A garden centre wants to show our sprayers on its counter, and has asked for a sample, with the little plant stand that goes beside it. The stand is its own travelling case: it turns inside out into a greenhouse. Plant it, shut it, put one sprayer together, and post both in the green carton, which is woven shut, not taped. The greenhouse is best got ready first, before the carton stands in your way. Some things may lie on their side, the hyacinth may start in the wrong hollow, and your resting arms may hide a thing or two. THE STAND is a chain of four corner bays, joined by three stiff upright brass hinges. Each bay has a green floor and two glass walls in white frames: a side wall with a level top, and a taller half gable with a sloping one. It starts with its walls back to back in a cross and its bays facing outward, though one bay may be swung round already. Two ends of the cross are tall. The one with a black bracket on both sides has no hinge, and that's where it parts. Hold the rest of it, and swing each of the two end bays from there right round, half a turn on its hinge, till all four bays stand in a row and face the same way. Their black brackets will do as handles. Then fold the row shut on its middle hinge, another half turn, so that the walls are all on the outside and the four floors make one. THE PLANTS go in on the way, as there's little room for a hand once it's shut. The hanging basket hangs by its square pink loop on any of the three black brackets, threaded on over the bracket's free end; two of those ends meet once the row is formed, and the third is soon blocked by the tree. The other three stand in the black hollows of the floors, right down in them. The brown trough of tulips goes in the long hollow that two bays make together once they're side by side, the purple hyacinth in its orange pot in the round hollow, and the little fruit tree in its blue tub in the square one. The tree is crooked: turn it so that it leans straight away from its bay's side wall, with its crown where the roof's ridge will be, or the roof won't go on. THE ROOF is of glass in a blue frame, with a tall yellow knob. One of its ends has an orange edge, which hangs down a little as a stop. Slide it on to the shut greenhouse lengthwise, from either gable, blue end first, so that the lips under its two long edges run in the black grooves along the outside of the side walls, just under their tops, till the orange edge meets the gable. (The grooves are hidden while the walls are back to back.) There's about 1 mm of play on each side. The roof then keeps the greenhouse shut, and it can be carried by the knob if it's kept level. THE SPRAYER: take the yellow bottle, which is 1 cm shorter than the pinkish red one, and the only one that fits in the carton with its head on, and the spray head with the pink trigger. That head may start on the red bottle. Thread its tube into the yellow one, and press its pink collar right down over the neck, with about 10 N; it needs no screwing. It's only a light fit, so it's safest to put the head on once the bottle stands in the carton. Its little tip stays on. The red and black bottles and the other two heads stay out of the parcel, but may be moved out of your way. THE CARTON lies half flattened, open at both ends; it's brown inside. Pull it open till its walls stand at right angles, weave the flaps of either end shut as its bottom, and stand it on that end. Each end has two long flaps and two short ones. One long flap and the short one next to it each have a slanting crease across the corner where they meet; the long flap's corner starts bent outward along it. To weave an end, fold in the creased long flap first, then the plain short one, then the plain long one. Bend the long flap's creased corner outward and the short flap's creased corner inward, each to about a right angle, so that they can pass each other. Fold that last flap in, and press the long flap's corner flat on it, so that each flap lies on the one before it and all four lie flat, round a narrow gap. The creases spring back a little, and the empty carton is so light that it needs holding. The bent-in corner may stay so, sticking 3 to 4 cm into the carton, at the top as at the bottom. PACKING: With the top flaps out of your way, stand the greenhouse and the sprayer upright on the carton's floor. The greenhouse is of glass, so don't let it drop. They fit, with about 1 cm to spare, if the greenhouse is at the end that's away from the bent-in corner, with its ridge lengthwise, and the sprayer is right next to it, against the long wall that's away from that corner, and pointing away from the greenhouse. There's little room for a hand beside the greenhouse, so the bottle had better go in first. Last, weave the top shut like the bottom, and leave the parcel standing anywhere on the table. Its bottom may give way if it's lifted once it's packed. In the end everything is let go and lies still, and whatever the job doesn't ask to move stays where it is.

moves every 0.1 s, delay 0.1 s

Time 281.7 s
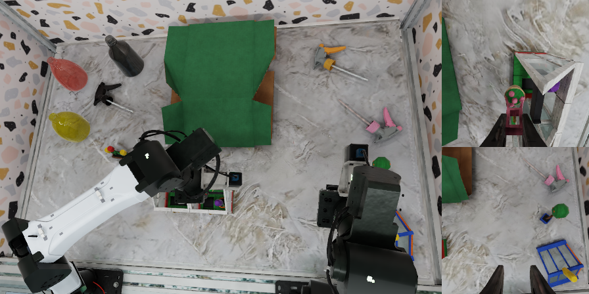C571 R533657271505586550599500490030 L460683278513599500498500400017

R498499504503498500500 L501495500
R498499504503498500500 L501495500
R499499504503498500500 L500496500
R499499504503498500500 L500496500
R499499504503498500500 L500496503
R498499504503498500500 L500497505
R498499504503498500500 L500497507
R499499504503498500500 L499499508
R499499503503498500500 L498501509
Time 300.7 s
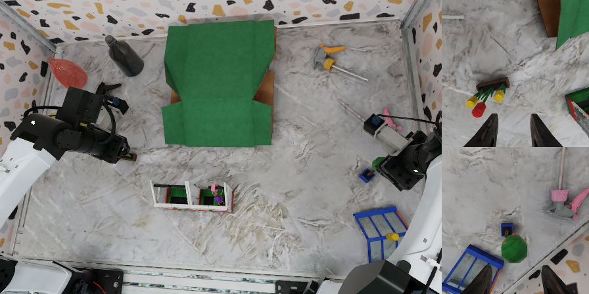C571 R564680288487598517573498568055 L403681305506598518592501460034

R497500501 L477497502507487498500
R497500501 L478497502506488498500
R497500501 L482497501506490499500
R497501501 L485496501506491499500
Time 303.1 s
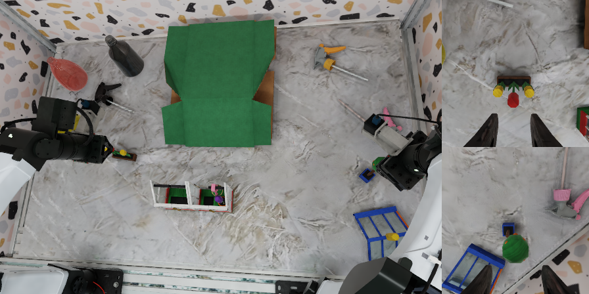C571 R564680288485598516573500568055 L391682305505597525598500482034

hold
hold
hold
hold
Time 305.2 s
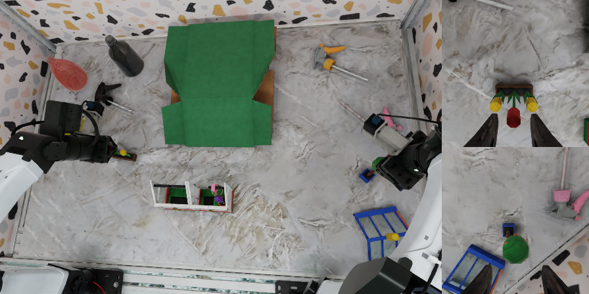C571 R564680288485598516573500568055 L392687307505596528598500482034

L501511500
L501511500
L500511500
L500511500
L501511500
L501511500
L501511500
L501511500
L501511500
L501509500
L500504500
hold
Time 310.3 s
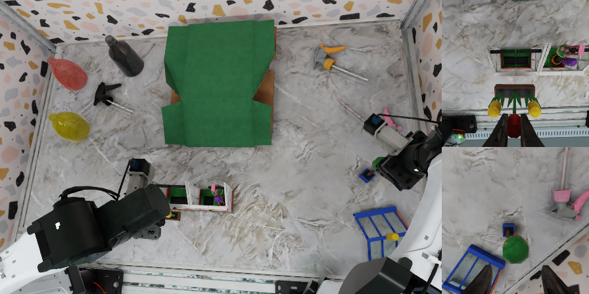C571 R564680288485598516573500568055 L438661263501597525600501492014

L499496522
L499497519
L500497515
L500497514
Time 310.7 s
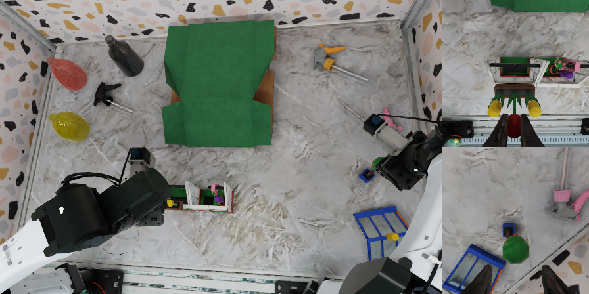C571 R564680288485598516573500568055 L438661269501597525600500495014

L500497513
L500497513
L500497512
L500497511
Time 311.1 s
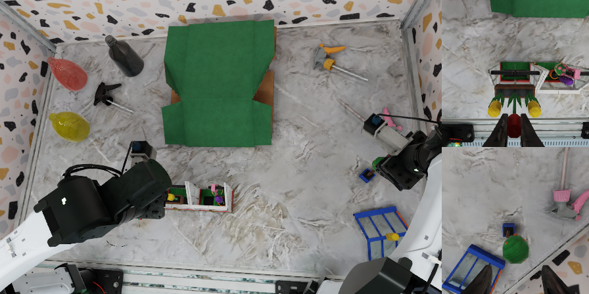C571 R564680288485598516573500568055 L438662272501597526600500495014

L501497508
L500497505
L501496503
L500496503
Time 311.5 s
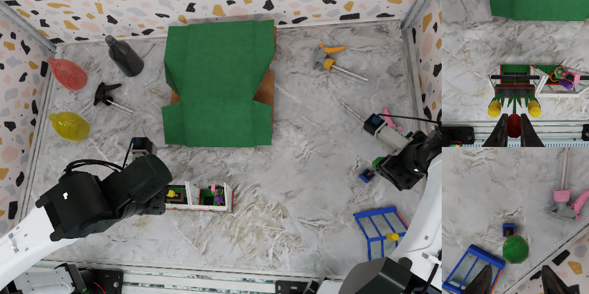C571 R564680288485598516573500568055 L438662273501597526600500495014

L500496503
L500497503
L500497503
L500497503
L500497503
L500497503
L500497503
L499497502
L498498500
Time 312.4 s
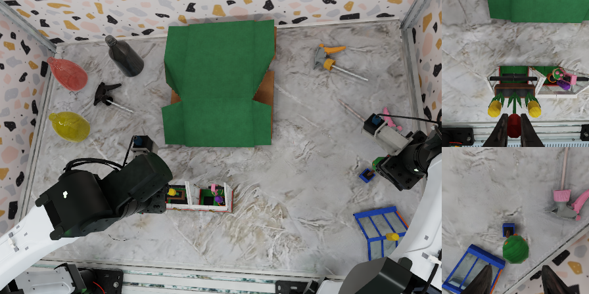C571 R564680288485598516573500568055 L439661274502596527600500494014

L497499499
L497500499
L498501498
L497501499
L498501498
L498501498
L498501498
L498501498
L498500498
L498501499
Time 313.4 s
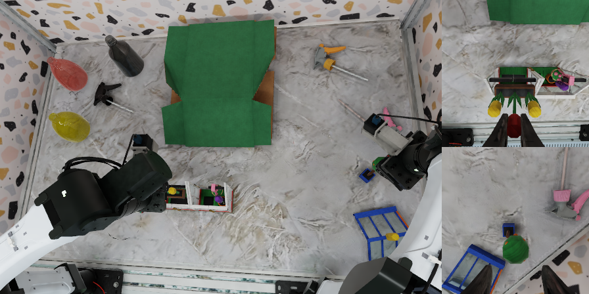C571 R564680288485598516573500568055 L439661274502596527600500494014

L498500499
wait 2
L499506499499500501490
L499513498497500500490
L499524498
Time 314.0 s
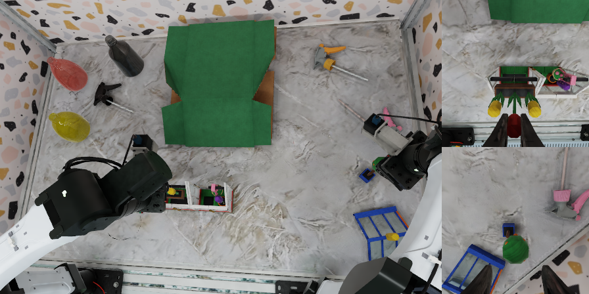C571 R564680288485598516573500568055 L438661274501597526600500494014

L499534498
L501536499
L504532501501500497490
L505519502502500496490
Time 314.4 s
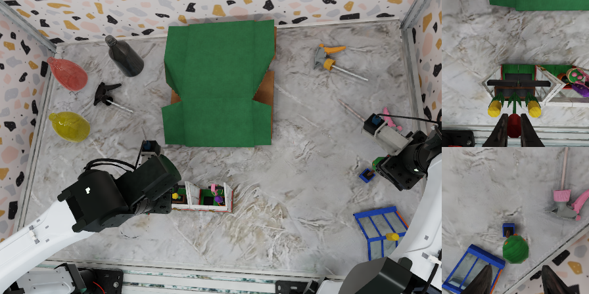C571 R564680288485598516573500568055 L437674273497598522600504494014

L505514502503500496490
L504513501503500496490
L502516499502500496490
L502510499502500497490
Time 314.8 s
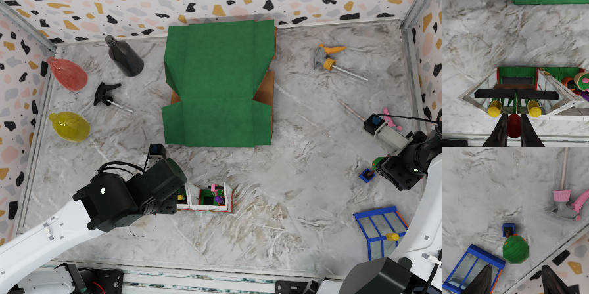C571 R564680288485598516573500568055 L438680273497598522600504494014

L503506499503500496490
L503504499503500496490
L501506498502500497490
L501505498502500497490
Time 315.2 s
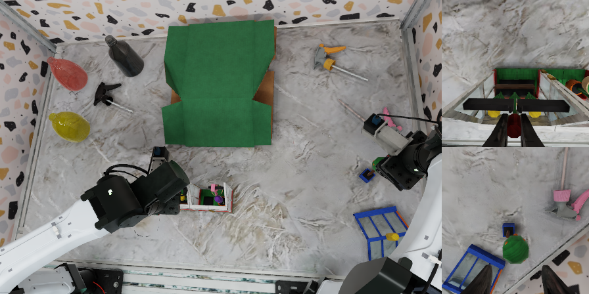C571 R564680288485598516573500568055 L438684273498598522600504494014

L502504499502500497490
L502505498502500497490
L501503498502500497490
L501501497502500497490
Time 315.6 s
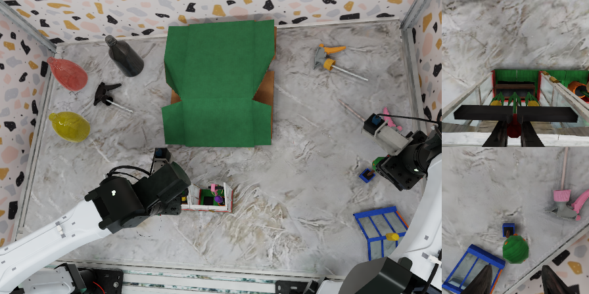C571 R564680288485598516573500568055 L438686273498597522600503494014

L501498498
L501496498
L500496498
L500496497
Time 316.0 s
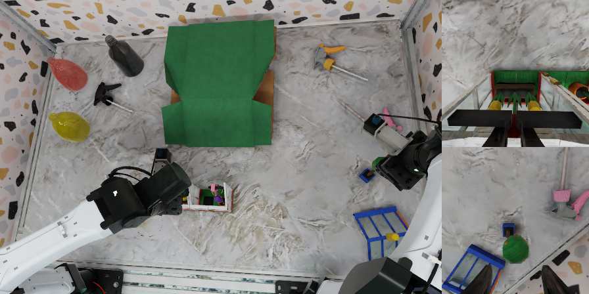C571 R564680288485598516573500568055 L438687274499597523600503494014

L500496497
L500496497
L499496497
L499496497
L499496497
L500497498
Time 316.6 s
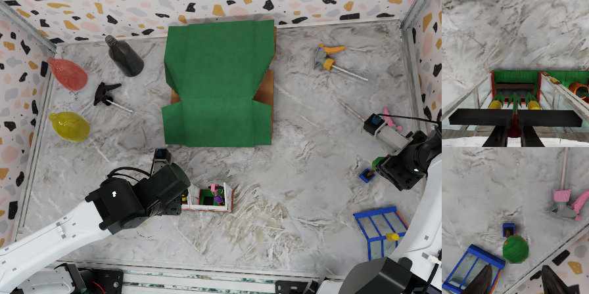C571 R564680288485598516573500568055 L438687274499597523600502494014

L500497498
L500497498
L500497498
L500497498
L500497498
L500497498
L500498498
hold
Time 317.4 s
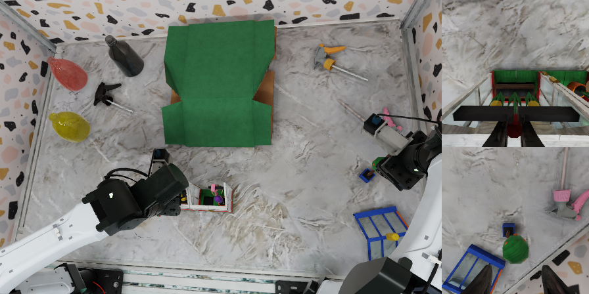C571 R564680288485598516573500568055 L438686273500597524600501494014

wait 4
L501502499
L501502500
L501503500
L501503500
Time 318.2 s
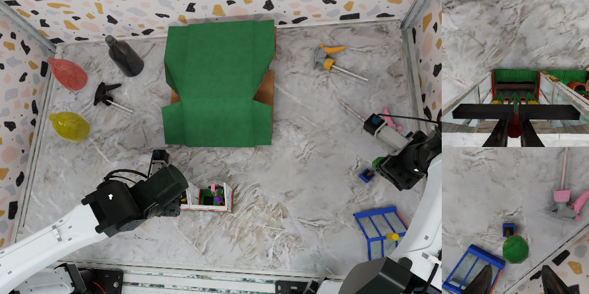C571 R564680288485598516573500568055 L438686273501597524600501495014

L501504500
L501504500
L501504500
L501504500
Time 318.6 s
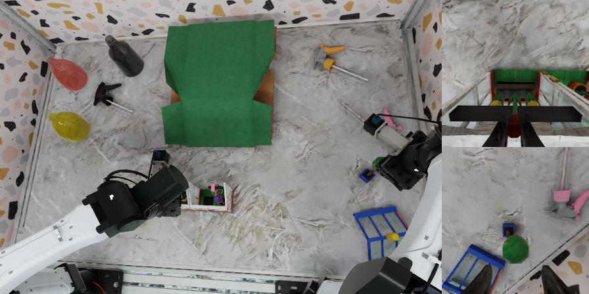C571 R564680288485598516573500568055 L438687273501597524600500495014

L501505500
L501506500
L500507500
L500508500
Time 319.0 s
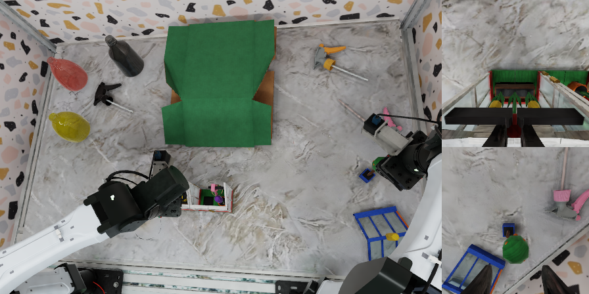C571 R564680288485598516573500568055 L438688273501597524600500495014

L500506501
L500505500
L500503500
L500503500
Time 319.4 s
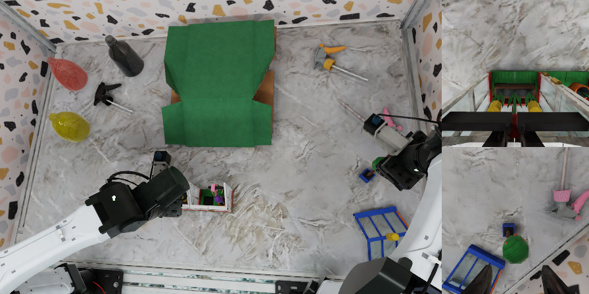C571 R564680288485598516573500568055 L438689273501597525600500495014

L500503500
L500503500
L500503500
L500503500
L500503500
L500503500
L500503500
L500503500
L500503500
L500503500
L500503500
L500503500
L500503500
L500502500
L500503500
L500503500
L500502500
L500502500
L500502500
L500502500
L500503500
R498509501 L500502500499500501516
R496518503 L500502500499500501516
R494524503 L500494499499500501514
R493526504 L500482499
R495518505 L501472498
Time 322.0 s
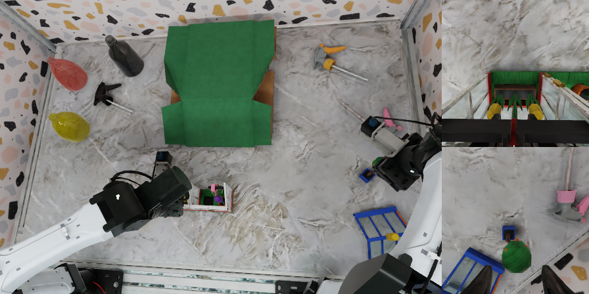C571 R563684289485598516573500569055 L438690273500597524600501495029

R498511504 L501465497
R499506502 L499464495
R498505500 L497465494
R497506499 L495468494
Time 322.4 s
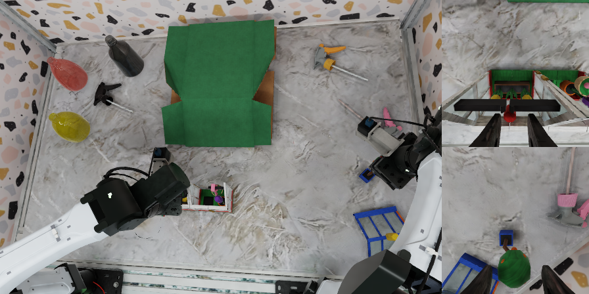C571 R563686290486597517572498569055 L440681273501597524600500494029

R497506498 L494471494
R497506498 L494477494
R497506498 L495479494
R496506497 L496480495
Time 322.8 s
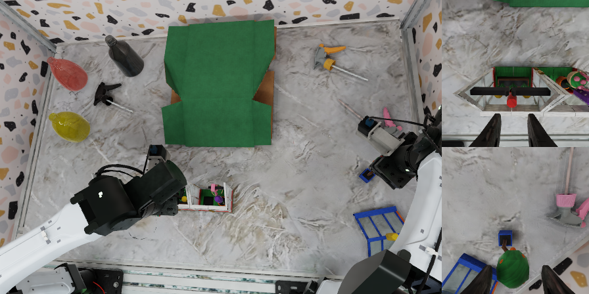C571 R563686290486597518572498569055 L439677273500597523600502495029

R496506497 L498478496
R496506497 L498477497
R497505497 L498478497
R497505498 L497481497
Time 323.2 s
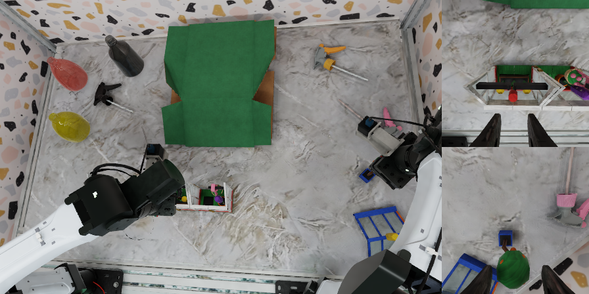C571 R563686290486597517573498569055 L439673273500597523600501495029

R497504498 L497484497
R497504498 L497487497
R497504498 L498489497
R497504498 L499489498
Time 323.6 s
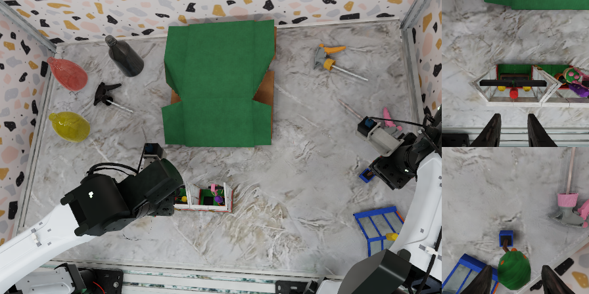C571 R563687290486597517573499569055 L439672272499597523600502495029

R498503499 L499489498
R498503499 L499489498
R498503499 L499489498
R498503499 L499489498
R498503499 L499489498
R499503499 L499490498
R499503499 L499491499
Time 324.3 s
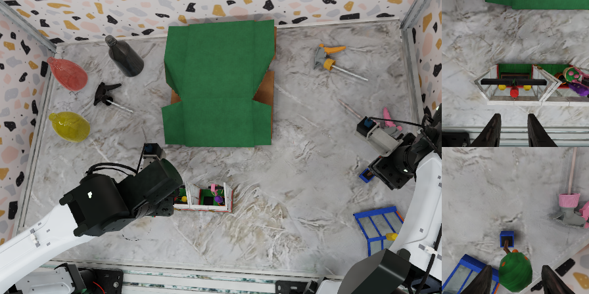C571 R562687290486597517573499568055 L439672272499597523600502495029

R499502499 L499493499
R499502499 L499494499
R499502499 L499494500
R499502499 L499494500
L500494500
L500494500
L500494500
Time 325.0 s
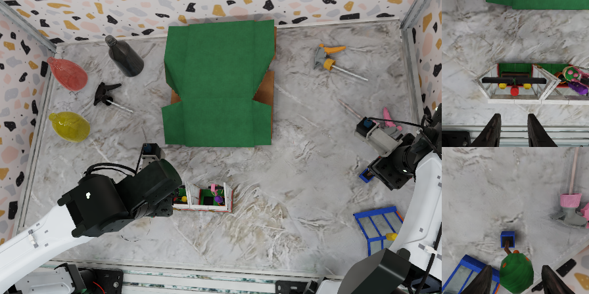C571 R562687290485598517573499568055 L438671272499597523600502495029

L499495500
L499495500
L499495500
L500496500
L500496500
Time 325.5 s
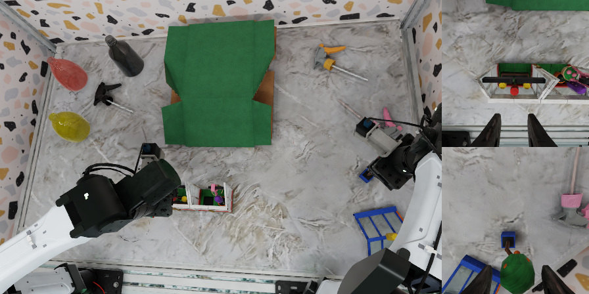C571 R562688290485598516573500568055 L438670272500597523600501495029

L500497500
L500497500
L499497500
R500500500500500500460 L499497500
R501500500500500500460 L500497500
R500500500500500500463 L500497500
R501500500500500500468 L499497500
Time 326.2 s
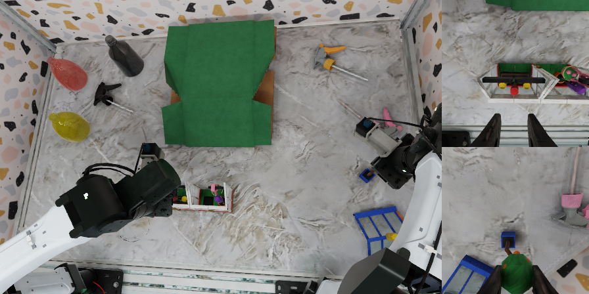C571 R562688290485598516573500568033 L438670272500597523600501495029

R500500500500500500468 L499497500
R501500500500500500468 L500497500
L499497500
L499497500
L500497500
L500497500
L499497500
L499497500
L500497500
L500497500
L500497500
L500497500
L500497500
L500497500
L499497500
L500498500
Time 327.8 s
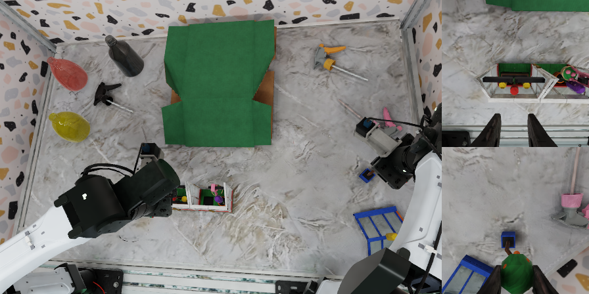C571 R562688290485598516573500568034 L438670272501597524600501495029

hold
hold
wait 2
R500488500 L485498501502500500500
R499477500 L470496502504499500500
